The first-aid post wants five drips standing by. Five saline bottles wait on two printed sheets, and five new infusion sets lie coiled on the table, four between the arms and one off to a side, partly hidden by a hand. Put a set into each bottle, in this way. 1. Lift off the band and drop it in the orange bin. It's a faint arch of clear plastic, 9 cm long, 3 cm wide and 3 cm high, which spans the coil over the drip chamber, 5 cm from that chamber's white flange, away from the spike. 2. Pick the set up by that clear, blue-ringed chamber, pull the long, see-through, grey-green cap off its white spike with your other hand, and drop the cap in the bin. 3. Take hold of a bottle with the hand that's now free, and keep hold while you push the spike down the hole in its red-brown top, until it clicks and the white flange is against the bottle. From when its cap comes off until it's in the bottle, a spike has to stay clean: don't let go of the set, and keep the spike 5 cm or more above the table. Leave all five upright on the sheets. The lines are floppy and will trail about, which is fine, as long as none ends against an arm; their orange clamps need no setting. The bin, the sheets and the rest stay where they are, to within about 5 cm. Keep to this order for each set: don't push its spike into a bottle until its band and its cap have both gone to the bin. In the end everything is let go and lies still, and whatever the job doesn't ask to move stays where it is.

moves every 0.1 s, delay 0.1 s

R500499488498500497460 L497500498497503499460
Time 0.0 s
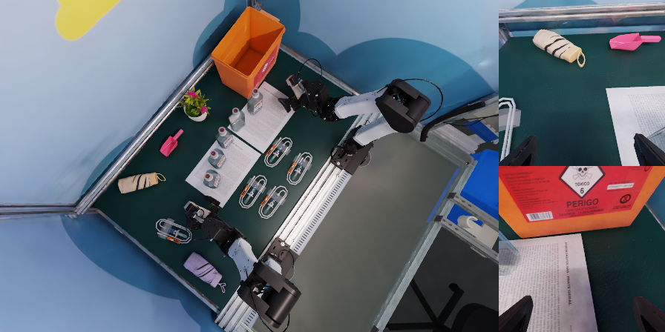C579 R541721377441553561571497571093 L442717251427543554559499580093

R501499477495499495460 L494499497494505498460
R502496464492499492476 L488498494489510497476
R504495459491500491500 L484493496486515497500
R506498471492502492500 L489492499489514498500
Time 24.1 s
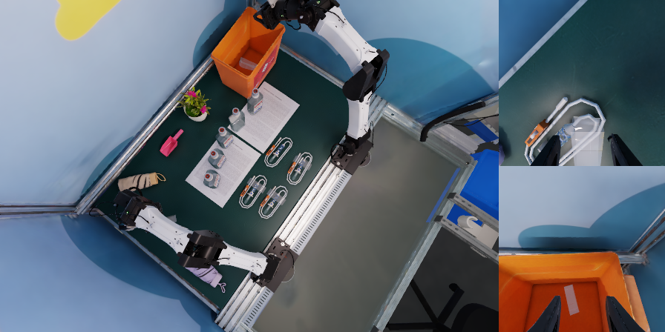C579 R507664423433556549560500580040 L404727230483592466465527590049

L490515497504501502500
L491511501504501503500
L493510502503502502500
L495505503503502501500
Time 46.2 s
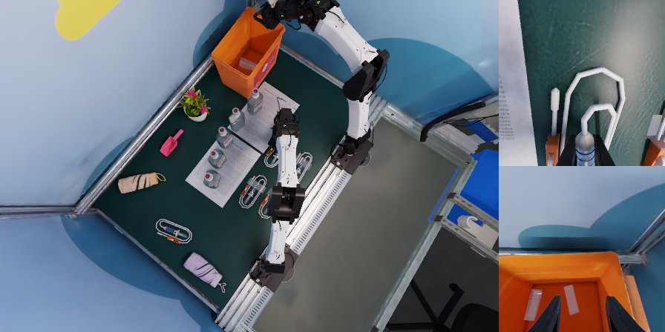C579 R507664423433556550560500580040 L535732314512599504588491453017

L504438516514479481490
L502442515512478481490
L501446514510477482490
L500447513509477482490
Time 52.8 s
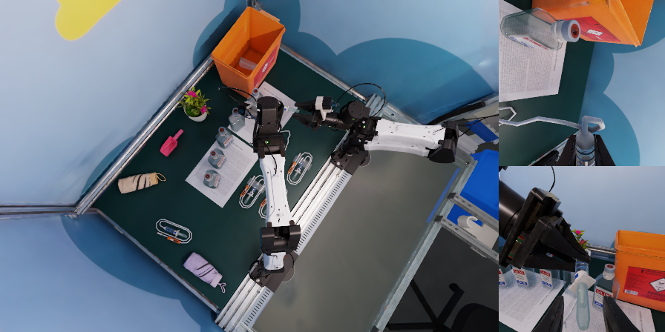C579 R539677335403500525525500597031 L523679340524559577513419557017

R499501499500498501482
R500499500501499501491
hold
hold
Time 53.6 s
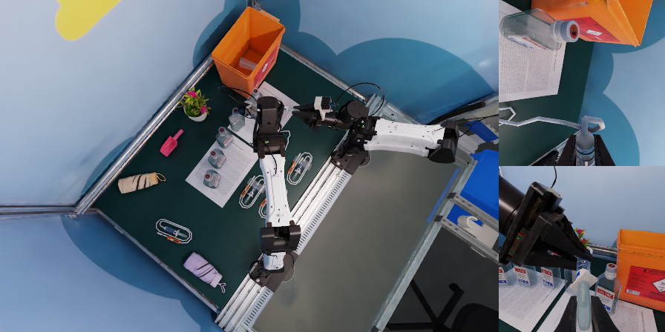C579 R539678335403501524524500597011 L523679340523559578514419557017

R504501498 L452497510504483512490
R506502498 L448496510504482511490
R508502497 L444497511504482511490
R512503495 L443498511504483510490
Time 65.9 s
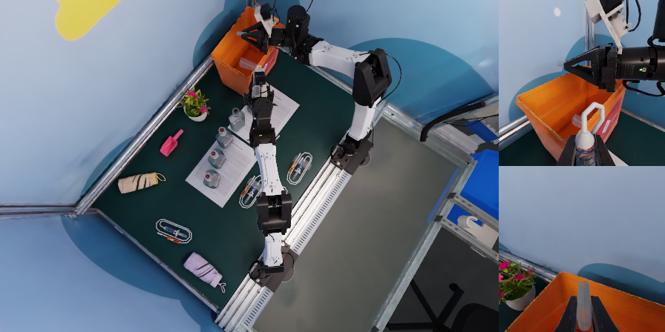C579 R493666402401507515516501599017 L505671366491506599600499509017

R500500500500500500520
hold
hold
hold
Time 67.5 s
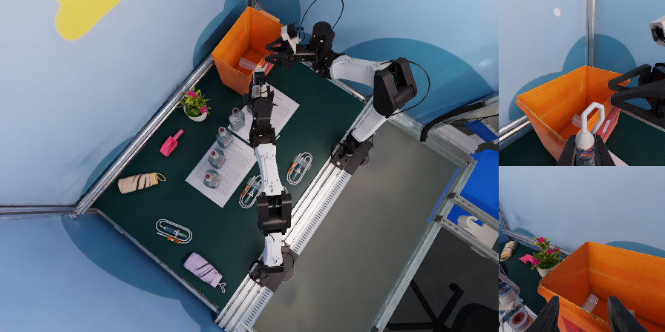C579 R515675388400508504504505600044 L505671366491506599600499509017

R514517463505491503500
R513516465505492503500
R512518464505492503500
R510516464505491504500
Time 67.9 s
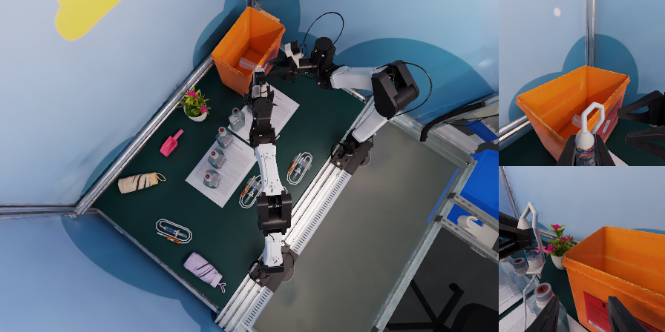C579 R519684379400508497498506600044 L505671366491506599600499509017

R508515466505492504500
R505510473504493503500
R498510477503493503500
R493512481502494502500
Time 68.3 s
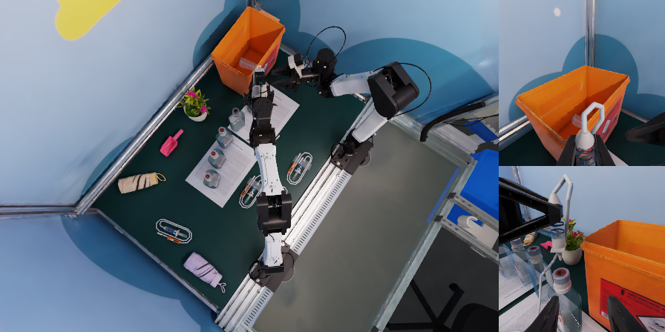C579 R522688373400505493493502600044 L505671366491506599600499509017

R491517482500494500500
R493516483499495499500
R495513485500496500500
R495511486500496500500
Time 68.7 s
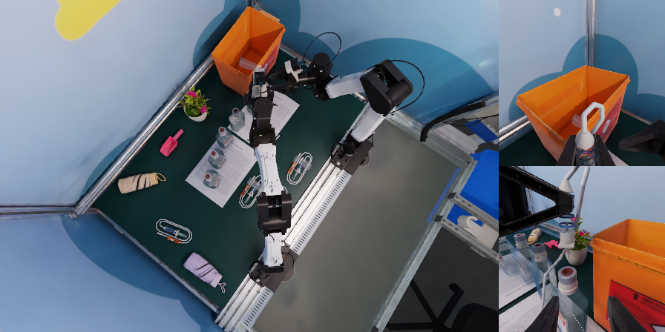C579 R519692370401504489489500599044 L505671366491506599600499509017

R495513486499496499500
R496513487498496499500
R496512487498497499500
R497510489499497499500
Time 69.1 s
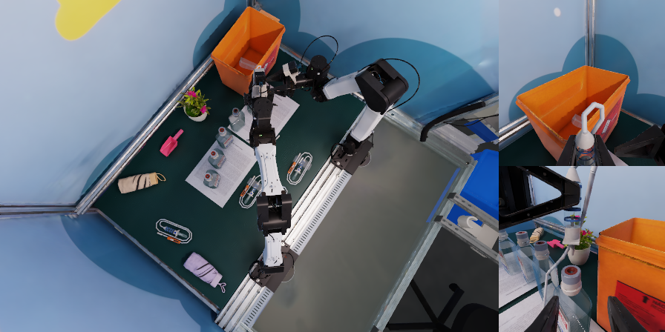C579 R517694369401503487487500599044 L505671366491506599600499509017

R498507489499497499500
R500506491
R500505491
R500506491
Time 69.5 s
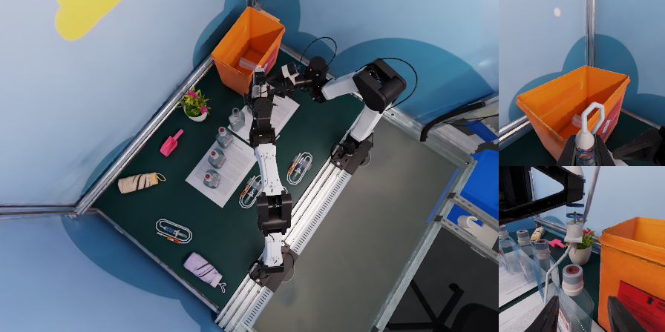C579 R517695368401503486486499599044 L505671366491506599600499509017

R500506491498498499500
R501506492
R501505494
R501503497
hold
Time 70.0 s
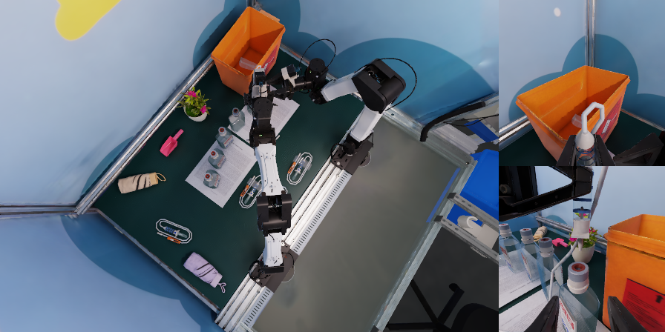C579 R517696366401504485485500599044 L505671366491506599600499509017

hold
hold
R494501498 L501502499
R488501496 L501505499501500501490
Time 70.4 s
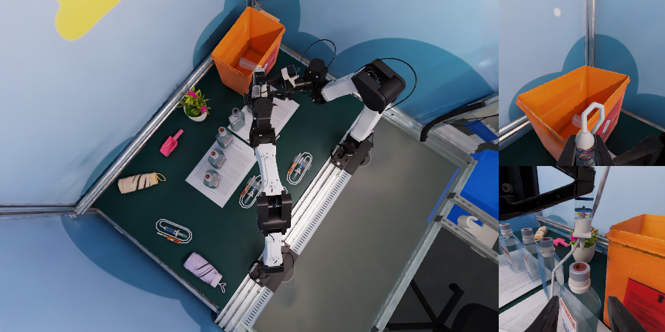C579 R517696366401504484484500599044 L505671366491506599600499509017

R481501495 L501507498
R479498499 L501508498
R479495504501503501500 L501508498
R484494507502504501500 L501506498502500500490
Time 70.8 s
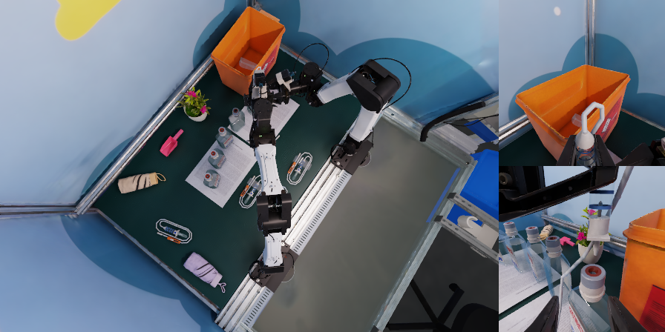C579 R512698362402505481481502598044 L505673366491505599600499509017

R486494507501504501500 L501505498
R488495507501504501500 L501506498
R487496507501503500500 L501505499
R488496506501503500500 L502505499
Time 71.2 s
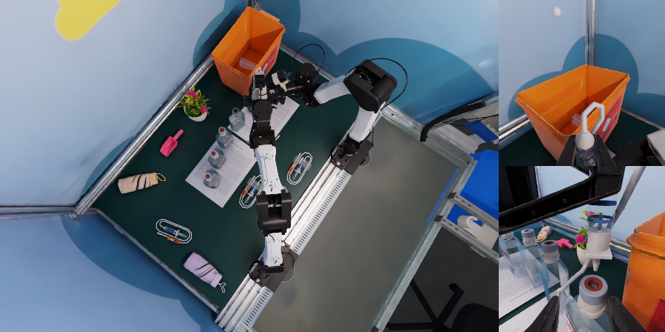C579 R508698361402504482482501598044 L505673366491504599600499509017

R488496506 L502506499
R488498505 L502508499
R490499506 L501508499
R493498506 L501507499
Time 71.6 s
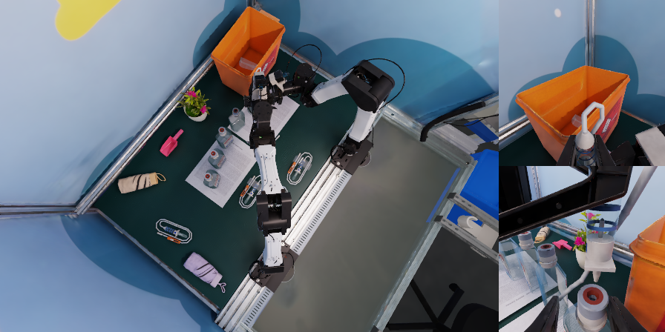C579 R506697361402504482482501598044 L505673366491503600600499509017

R496498507 L501507499
R497497507 L501507499
R497497507 L501506499
R497497506 L501503500
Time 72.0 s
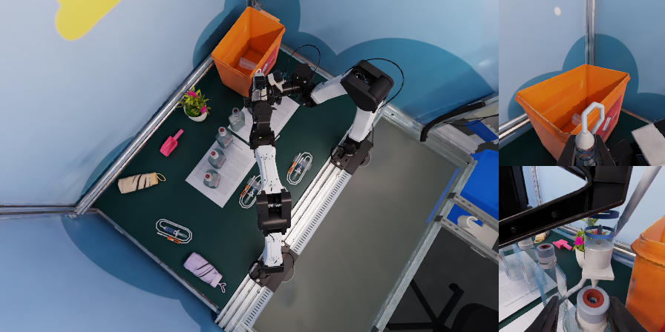C579 R505698361402504482482501598044 L505675365491503599600499509017

R497497506
R498499504
R499499502
hold
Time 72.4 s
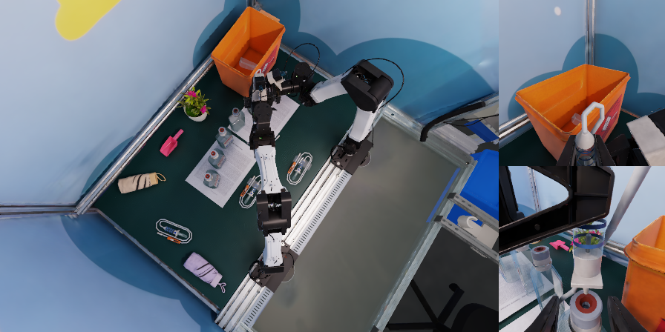C579 R504697363401505484484501599044 L505675365491503600600499509017

hold
hold
hold
hold
R500499500500500501476 L500501500
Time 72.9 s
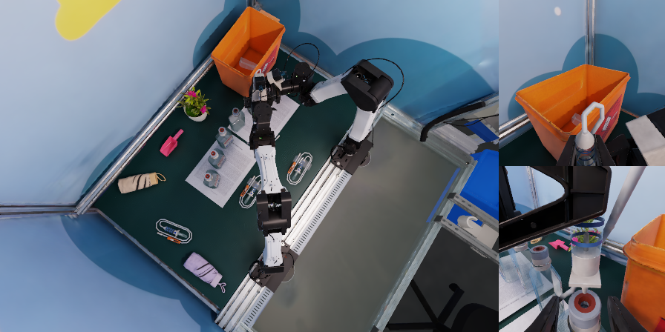C579 R504697363401505484484501599044 L505675365491503600600499509017

R500499500500500501476
R500499500500500501487
R500499500500500501492
R500499499500500501492 L500505499
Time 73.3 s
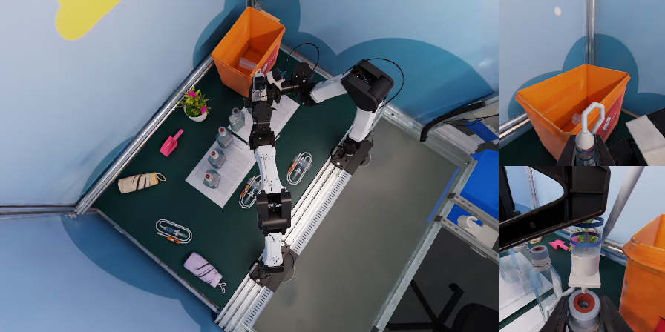C579 R504697363401505484485501599028 L505675365491503600600499509017

R500499499500500501492 L500509499
R500499499 L500513499
R501499500 L500514500
L500515501
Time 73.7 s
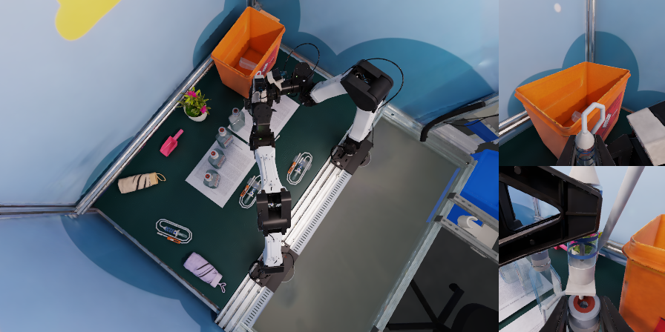C579 R504697363401505485485501599028 L505677365490504599600499510017

L500517501
L500519502
L500519502
L500521503
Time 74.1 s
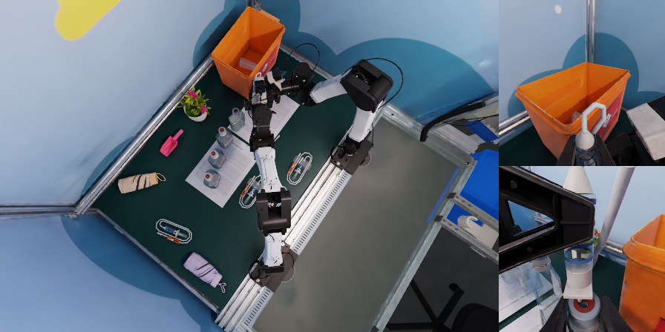C579 R504697363401504485485501599028 L505678364490502600600499510017

L500524503497500500490
L500526503495500500490
L500527503495500500490
L500527502494500500490
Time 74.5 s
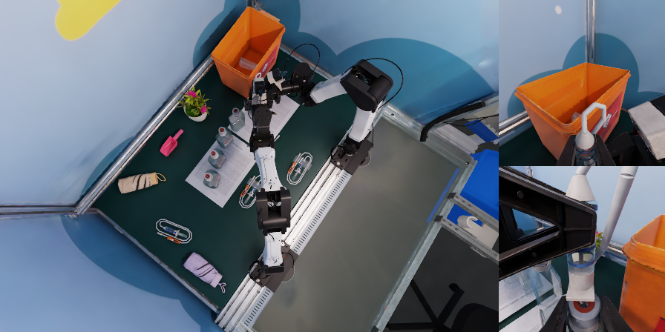C579 R504697363401504485485501599028 L505678364490501600600499510017

L500527502494500500490
L500527502494500500490
L500527502494501500490
L500527502494500500490
L500526502494500500490
L500522502495500500490
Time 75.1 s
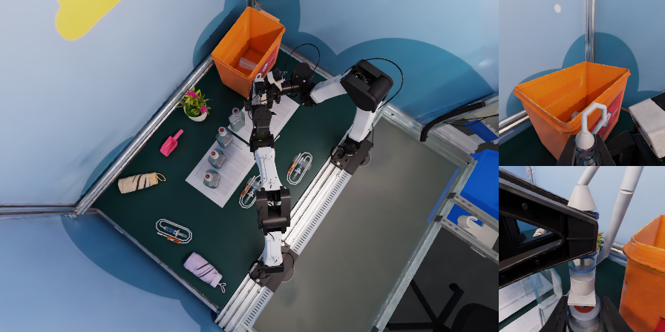C579 R504697363401504484484501599028 L505680365491501600600499509017

L499515501496500500490
L499509500497500500490
L500508500497500500490
L500508500497500500490
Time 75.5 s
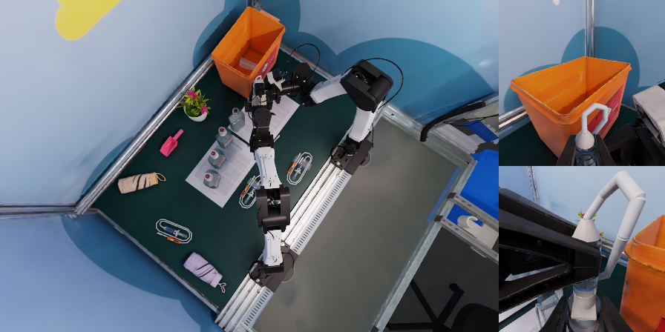C579 R504697363401504484484501599028 L505683365491503600600499509017

L500507500497500500490
L500507500497500500490
L500507500
L500507500
L500507500
L500507500
L500506500
L500505500
L500506500
L500505500
L500505500
L500505500
L500505500
L500505500
L500505500
L500505500
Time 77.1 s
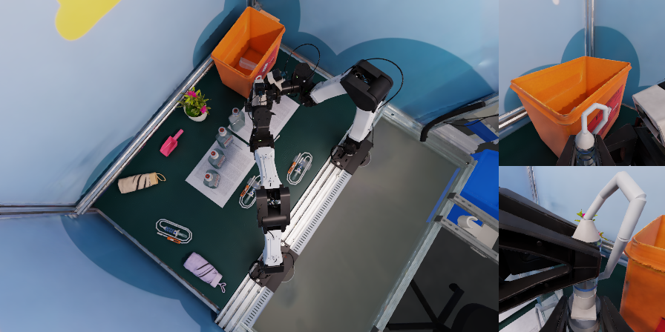C579 R504697363401504484484501599028 L505683365491503600600500509017

R499500500500500500522 L500505500
R500500500500500500522 L500505500
R500500500501500500515 L500504500
L500504500
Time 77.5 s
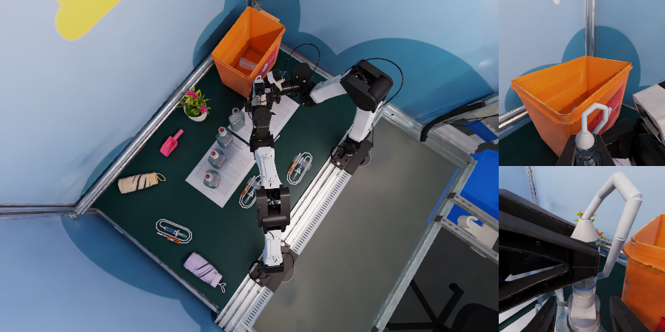C579 R504697363401504484484502599048 L505683365490503599600500510017

L501504500
L501504500
R507498501 L501504499
R515496502 L500504499
R528494503 L500504499
R540494505 L500504499
R539497503 L500504499
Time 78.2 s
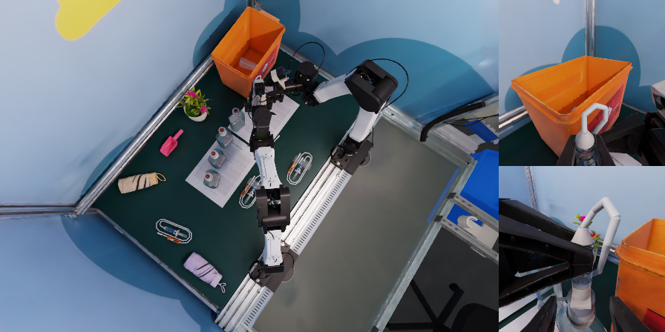C579 R509695364401503486486500599048 L505683365490503599600500510017

R539501495499498496500 L500492499503500500520
R540505488498497494500 L500479499508500501520
R542508486497498492500 L500468499512500501517
R536512477496500488500 L501435497524500502500
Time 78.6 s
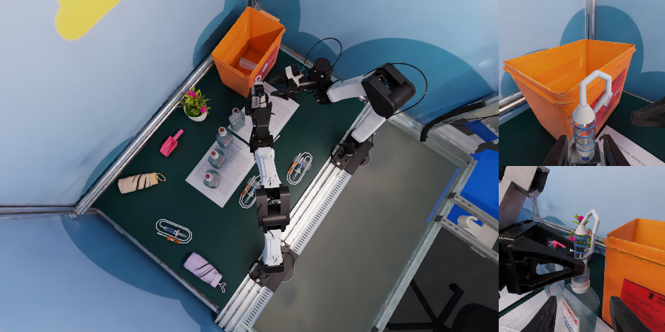C579 R522692365401505489489500599048 L505692364490514598600500510035

R522515479496500489500 L501419498528500502500
R511517483495499491500 L501416498529500502500
R504520493495499494500 L500412499530500502500
R502520495495499495500 L500412500530500502500
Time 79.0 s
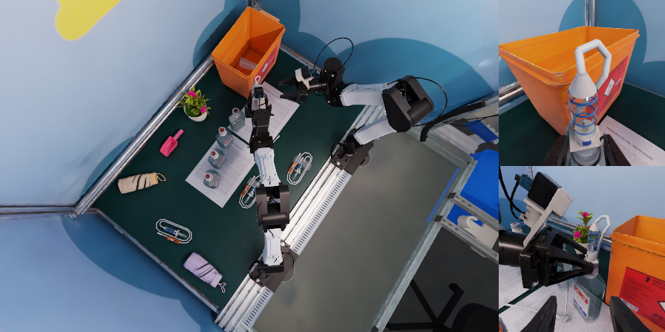C579 R529690361401510490490500600048 L505696364490518598600500510036

R501517496496499496500 L501412500530500502500
R501515496496499496500 L501412500530501502500
R501513497497499497500 L501414499529500502500
R500509497498499498500 L501418499528500502500
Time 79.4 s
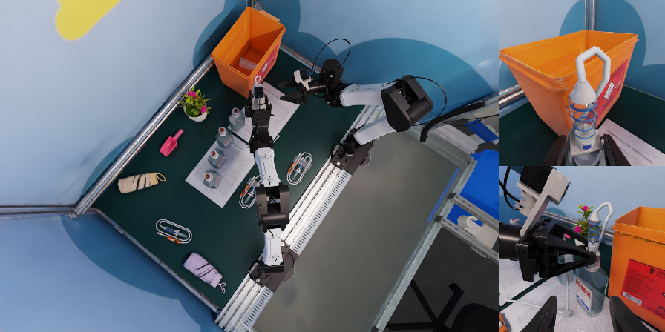C579 R529693361401513490490503599048 L505694364490515598600500510036

R500504498 L501425499525500502500
R507504486499502494500 L500429495525500502500
R511505480499503492500 L500441494522500502500
R517506471498506487500 L502457488517500502500
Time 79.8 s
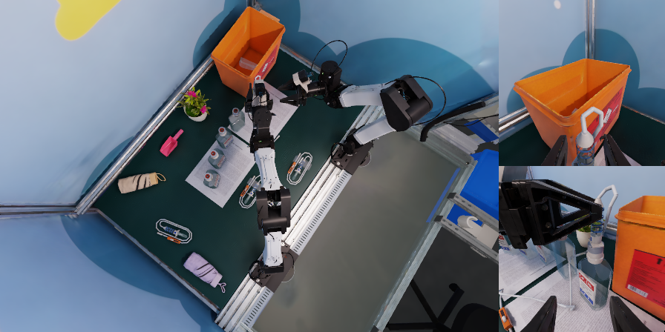C579 R530696358402517490491506599048 L505679364490500600600500510036

R520507469498508484500 L502470483513500501500
R519512473497509484500 L502482482509500501500
R521518473495510482500 L502485473507500501500
R522523473494511479500 L503485465506500501500
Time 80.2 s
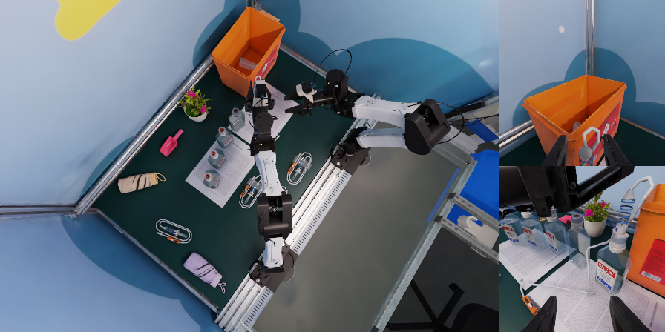C579 R535696347404528494496506600048 L506671359490493599600500510036

R521521475494510480500 L503485464506500501500
R521518476495511481500 L504481462507500501500
R522521478494512481500 L504485460507501501500
R523520476493513480500 L504492455505501501500
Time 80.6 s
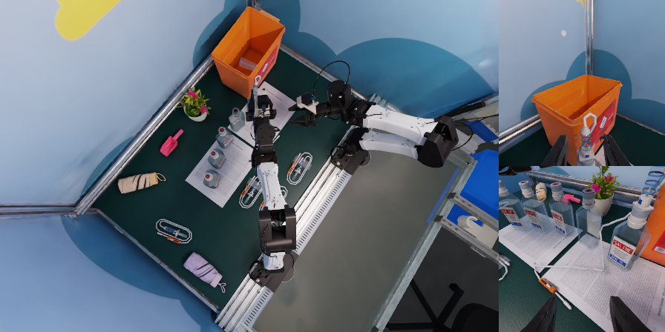C579 R540699337410543498502508600048 L507667348490493599600500510036

R519515487495512485500 L503494469505501501500
R520515486495513484500 L504498471500503502500
R521513482495515483500 L504503469494504504500
R519507479496513485500 L504510468491505504500
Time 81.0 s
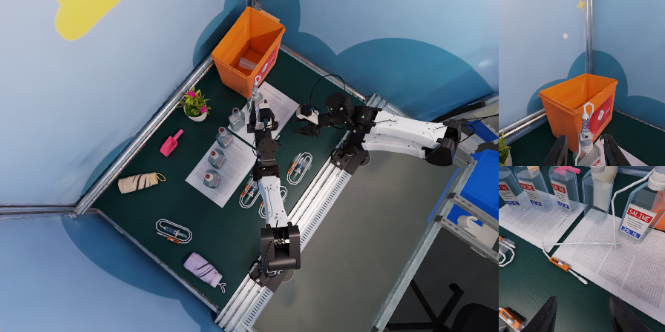C579 R546706327419559501509511599048 L508666336491494599600500509036

R521502481497516486500 L503513472487505505500
R522502482497518485500 L503520477484506505500
R519501485498517487500 L503529482482506505500
R520502484497519486500 L503534482480507505500
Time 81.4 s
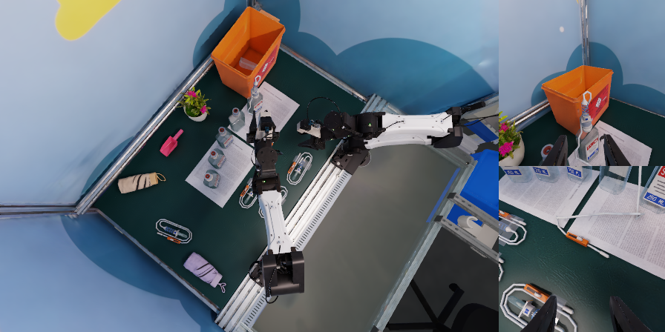C579 R551709315430572501513512598048 L508663327494504600600504505036

R521504484498521485500 L504535482479507506500
R518502484498519487500 L504533483481507505500
R519502484498520487500 L504530482481507505500
R519501483498522487500 L503527481481507505500
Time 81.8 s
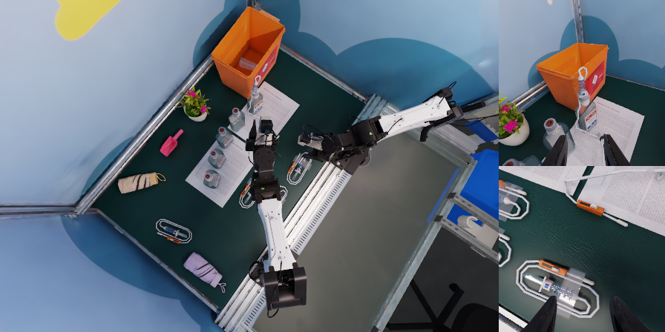C579 R558713305446584505523509597048 L509669321498523597600508500036

R516499483498519490500 L503522484483507505500
R515502482497519489500 L503517484483507506500
R515505485497519489500 L503514485484507506500
R512504484497517490500 L502514486485507505500
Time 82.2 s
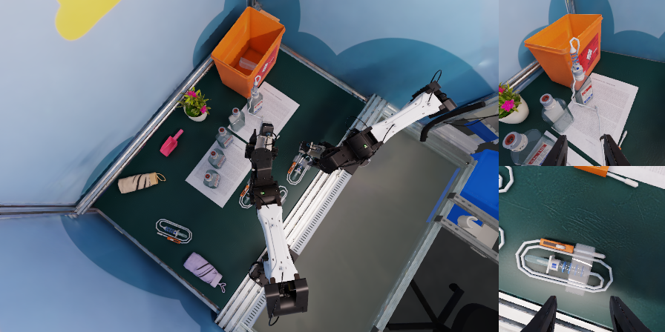C579 R565717296464593511536503593048 L509676313502543590599512492036

R508507489497515492500 L502514487487506504500
R504509495496513493500 L502513490489506503500
R502508498496511494500 L502511493492505503500
R500507498496508495500 L501506496494505503500
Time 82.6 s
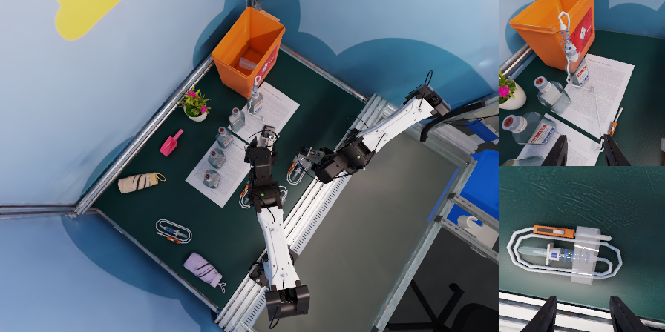C579 R567721293474596512544501590048 L510679309503555584598513488036

R498506498497507497500 L501503499497504502500
R497506498497506498500 L500501501498504502500
R497506498497506498500 L500501501498504502500
R498506499498506498500 L500501502498504502500
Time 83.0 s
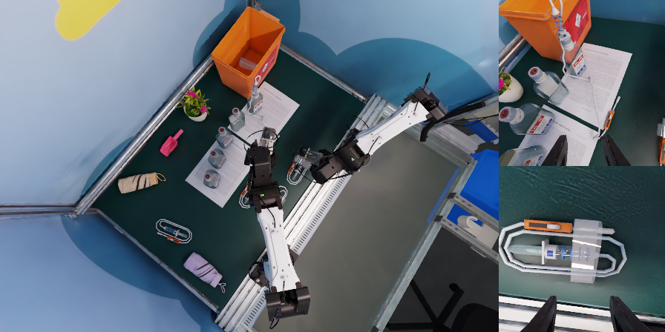C579 R567723292479597511547500588048 L510681306504561579598514485036

R499506500498505498500 L500500503499503501500
R499504501499505499500 L501501505501503501500
R498502502499504500500 L500501506502502501500
R498500502499504500500 L500500507502502501500
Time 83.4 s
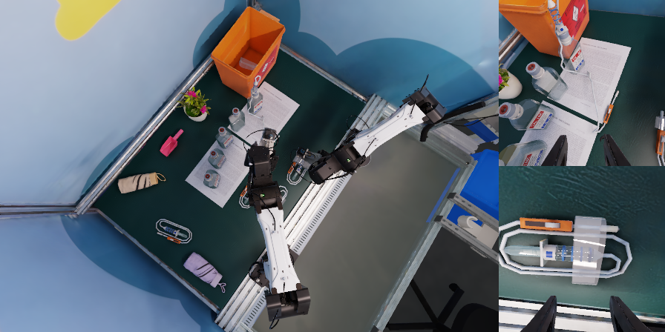C579 R567725292482598511549499587048 L510681305504564577598514483036

R498499503499504500500 L500499508503502501500
R499499503500504500500 L500499508503502501500
R499499503500503501500 L500498508503502500500
R499499502 L500499508503502500500
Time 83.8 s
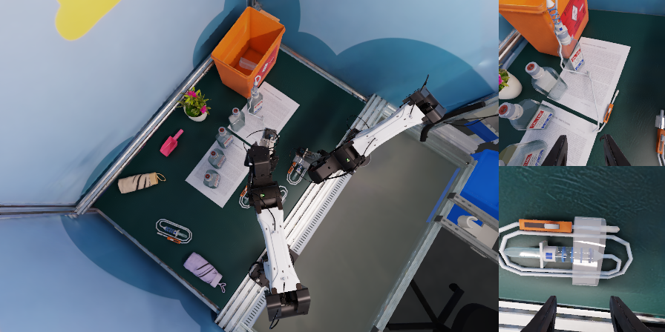C579 R567726292483598510550500587048 L510681305505564577597514482036

R499499502 L499500507
R499499502 L499501506
L500503503
L500502502
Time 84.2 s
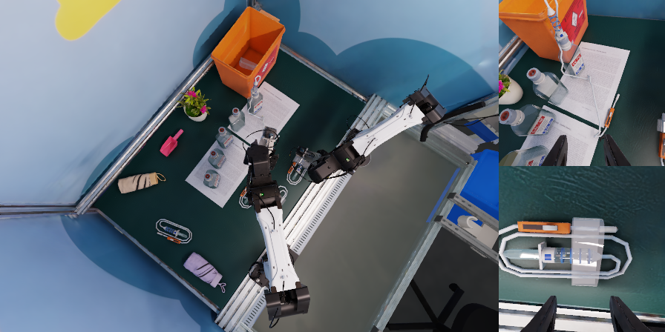C579 R567726292483598510551500586048 L510681306506562579597515481036

hold
hold
hold
hold
hold
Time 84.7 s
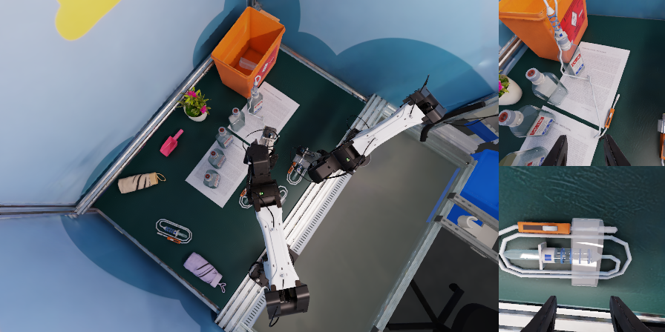C579 R567725292482598510552500586048 L510681307506562579597515481036

hold
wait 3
R499510501
R498519502500501500500
R497525502
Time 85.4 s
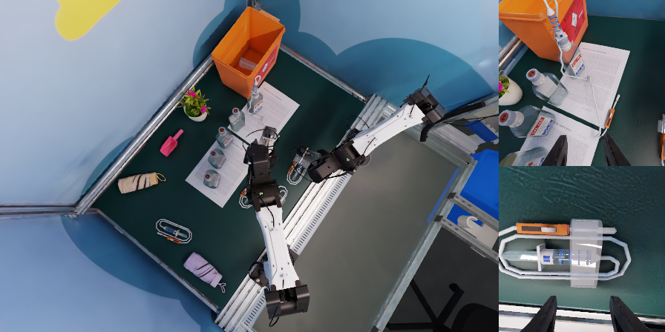C579 R567727293482598511552500585048 L510681307506561579597515481036

R494525500500501500500
R492519498
R491512497
R492506497499500502473
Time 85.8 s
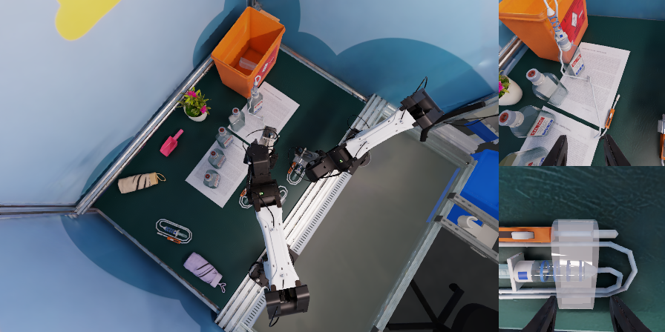C579 R567734294484598512554499584048 L510681307506561579597515481036

R494504497499499501473
R497504499500499500485
R500504500
R500504500
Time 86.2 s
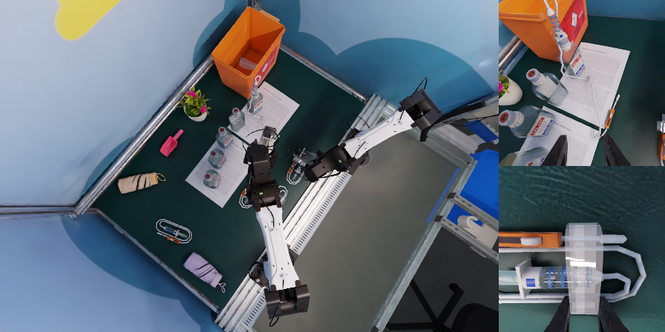C579 R565734294482598511555501584023 L510681307506561579597515481036

R500504500
R501492500
R501480500
R498466504
R495455507501499501500
R496451511
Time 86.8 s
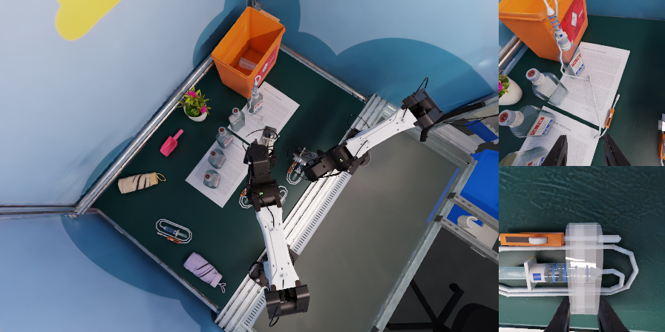C579 R564729294481598511555501584023 L510681307506562579597515481036

R496459522503498501500
R495467532505499501500
R492471538506498502500
R494479525505496502500
